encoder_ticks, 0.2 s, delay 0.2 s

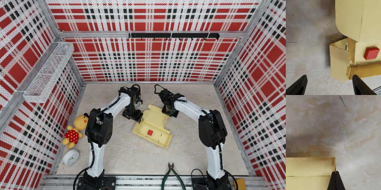R joints 29 123 97 -55 15 54, 410 -126 66, 26 -15 -95, -45 -89 1, 1. L joints -24 121 100 -71 10 5, 354 120 81, -10 -15 -98, -47 -87 18, 75. Camera -96 57 911, 62 1 -78, 1 -100 0
2378,3444,3151,1422,2217,2664,1,1777,3425,3189,1239,2163,2106,75

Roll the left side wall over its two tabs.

2378,3444,3151,1422,2217,2664,0,1829,3460,3118,1309,2366,2156,76
